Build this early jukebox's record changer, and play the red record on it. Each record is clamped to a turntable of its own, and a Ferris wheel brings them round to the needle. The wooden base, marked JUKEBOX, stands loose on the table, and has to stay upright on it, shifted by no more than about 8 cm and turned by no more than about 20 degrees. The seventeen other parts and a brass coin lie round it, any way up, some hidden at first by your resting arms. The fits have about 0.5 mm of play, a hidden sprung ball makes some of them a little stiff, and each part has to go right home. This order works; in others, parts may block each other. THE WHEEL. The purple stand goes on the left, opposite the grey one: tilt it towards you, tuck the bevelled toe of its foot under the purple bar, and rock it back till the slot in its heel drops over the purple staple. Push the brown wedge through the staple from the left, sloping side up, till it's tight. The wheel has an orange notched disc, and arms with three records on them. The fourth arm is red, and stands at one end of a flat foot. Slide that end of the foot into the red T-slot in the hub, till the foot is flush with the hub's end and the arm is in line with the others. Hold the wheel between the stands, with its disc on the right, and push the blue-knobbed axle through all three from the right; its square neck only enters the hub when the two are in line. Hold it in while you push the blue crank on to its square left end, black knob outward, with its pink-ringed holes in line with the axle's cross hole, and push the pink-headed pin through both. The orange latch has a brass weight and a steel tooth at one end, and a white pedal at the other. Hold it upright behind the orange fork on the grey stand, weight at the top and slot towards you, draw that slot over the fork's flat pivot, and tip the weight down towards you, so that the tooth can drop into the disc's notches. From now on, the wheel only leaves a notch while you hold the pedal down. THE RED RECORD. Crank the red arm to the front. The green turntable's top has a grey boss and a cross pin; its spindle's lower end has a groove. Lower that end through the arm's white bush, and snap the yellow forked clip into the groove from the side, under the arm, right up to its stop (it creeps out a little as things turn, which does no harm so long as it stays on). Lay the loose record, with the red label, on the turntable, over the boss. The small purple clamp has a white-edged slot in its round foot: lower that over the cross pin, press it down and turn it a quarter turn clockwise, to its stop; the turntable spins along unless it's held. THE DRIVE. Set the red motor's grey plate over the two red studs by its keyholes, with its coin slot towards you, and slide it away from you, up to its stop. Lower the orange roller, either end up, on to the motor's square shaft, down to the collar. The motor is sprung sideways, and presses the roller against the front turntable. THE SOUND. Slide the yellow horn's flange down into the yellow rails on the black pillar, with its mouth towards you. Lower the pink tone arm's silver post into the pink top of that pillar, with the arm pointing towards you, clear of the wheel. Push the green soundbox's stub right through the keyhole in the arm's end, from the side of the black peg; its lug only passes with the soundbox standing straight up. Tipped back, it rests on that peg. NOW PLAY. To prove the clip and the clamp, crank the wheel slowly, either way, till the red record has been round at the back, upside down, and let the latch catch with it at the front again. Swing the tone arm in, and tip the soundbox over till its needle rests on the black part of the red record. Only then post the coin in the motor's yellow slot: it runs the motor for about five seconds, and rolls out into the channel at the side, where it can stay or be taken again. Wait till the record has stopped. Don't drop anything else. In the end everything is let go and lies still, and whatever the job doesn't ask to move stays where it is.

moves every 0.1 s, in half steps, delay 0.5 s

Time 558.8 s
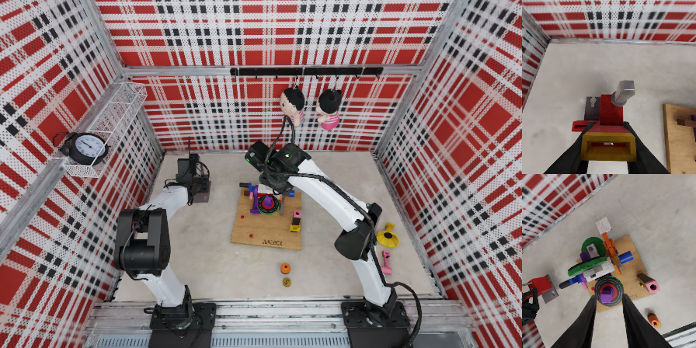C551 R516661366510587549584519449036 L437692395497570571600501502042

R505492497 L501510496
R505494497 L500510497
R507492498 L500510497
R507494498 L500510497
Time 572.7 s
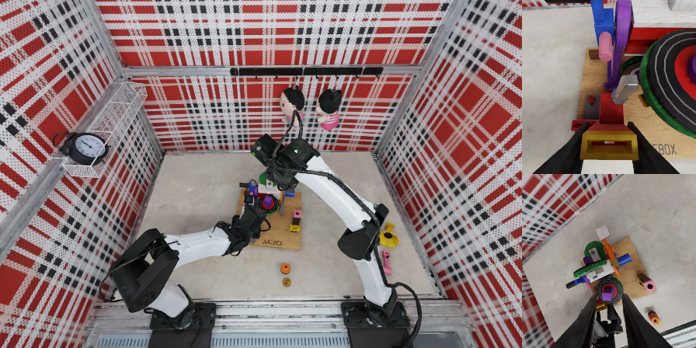C551 R518656367507586550582523448036 L489703355509571570599501487054

hold
L501496498
L502492494
L502488488
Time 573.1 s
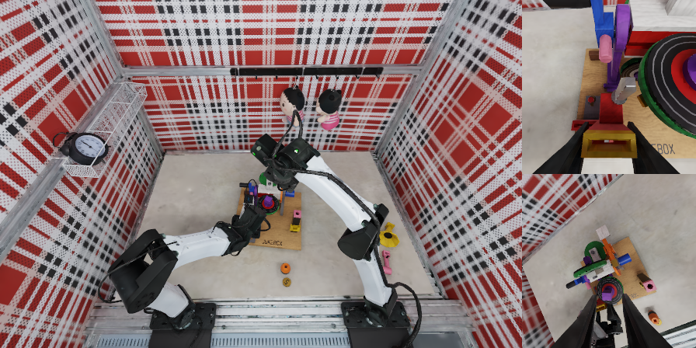C551 R518656367507586550582523448036 L489702355509571570599500487054

L497484485
L497484482
L494486479
L492486481
L491488480
L491488480501498506500
L490486481501498506500
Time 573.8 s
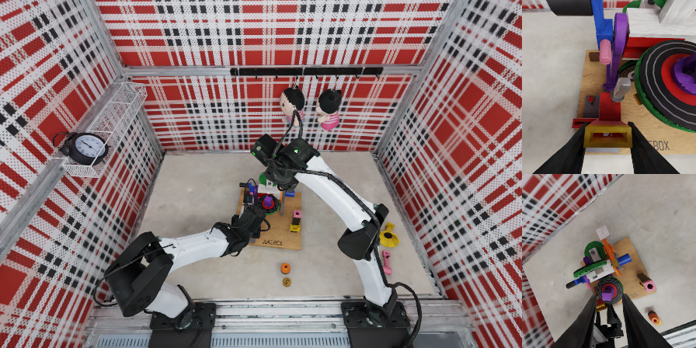C551 R518656367507586550582523448036 L490700354510570571599498487054

L490486481501498506500
L490486481501496506500
L490486481501496506500
L491484482501498506500
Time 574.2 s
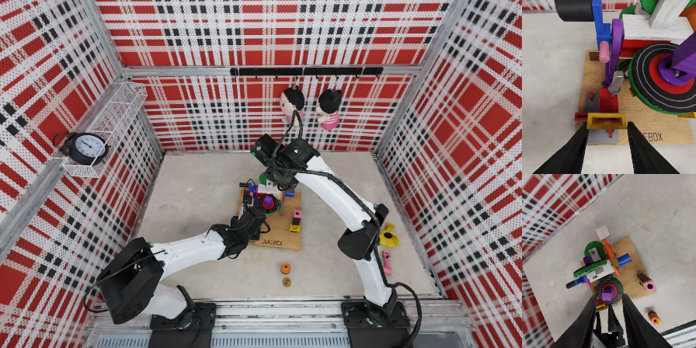C551 R518656367507586550582523448036 L490697351511570571599497487054

L490486484501498506500
L490490487502498507500
L491512492505496512500
L488532495509496515500
